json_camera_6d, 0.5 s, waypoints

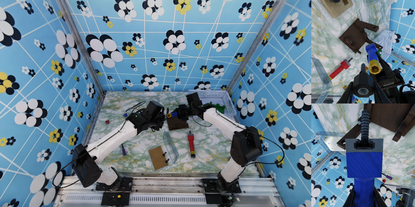R 117 73 871, -66 21 72, 19 98 -11, 26. L 42 94 777, 48 6 88, 26 -96 -8, 28. Camera 896, 0 -64 -77
{"right": {"position": [0.117, 0.073, 0.871], "rotation": [0.725, -0.064, 0.686, 0.190, 0.976, -0.110], "gripper": 0.026}, "left": {"position": [0.042, 0.094, 0.777], "rotation": [-0.839, -0.263, 0.476, 0.259, -0.963, -0.077], "gripper": 0.028}}

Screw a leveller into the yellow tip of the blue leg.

{"right": {"position": [0.117, 0.073, 0.871], "rotation": [0.725, -0.063, 0.686, 0.189, 0.976, -0.110], "gripper": 0.000}, "left": {"position": [0.041, 0.078, 0.760], "rotation": [-0.837, -0.249, 0.487, 0.204, -0.968, -0.144], "gripper": 0.000}}
